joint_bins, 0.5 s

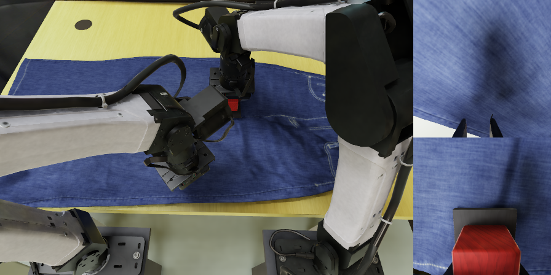R joints 29 113 83 -49 8 28, 370 -47 56, 23 -2 -97, 1 -100 2, 43. L joints -50 81 46 -48 1 -88, 153 40 51, 7 -11 -99, 61 -78 13, 21. Camera -55 3 558, 52 1 -86, 2 -100 0

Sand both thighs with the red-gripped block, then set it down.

128 128 128 128 127 127 0 117 150 128 146 127 118 55
